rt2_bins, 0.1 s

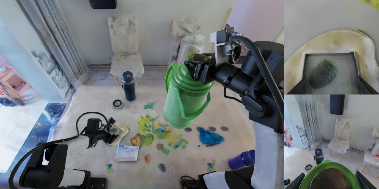R 316 -182 569, 87 47 -17, 48 -88 0, 73. L 291 209 16, 48 -44 -76, -64 -77 4, 75. Camera -63 -13 843, 63 3 -77, 2 -100 -2

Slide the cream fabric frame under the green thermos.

0 128 128 128 128 128 128 167 128 128 128 128 128 128 34
